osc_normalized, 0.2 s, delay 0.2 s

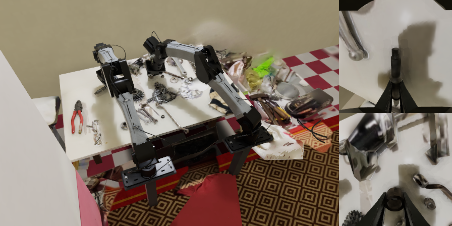R 547 44 25, 40 21 -89, -5 -97 -24, 33. L 542 289 19, 21 12 -97, -88 -41 -24, 15. Camera -441 303 856, 62 -23 -75, -35 -94 0

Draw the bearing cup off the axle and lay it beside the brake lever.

[0.000, 0.000, 0.000, 0.000, 0.000, 0.000, -0.21, -0.001, 0.011, 0.000, 0.003, -0.003, 0.004, -0.16]
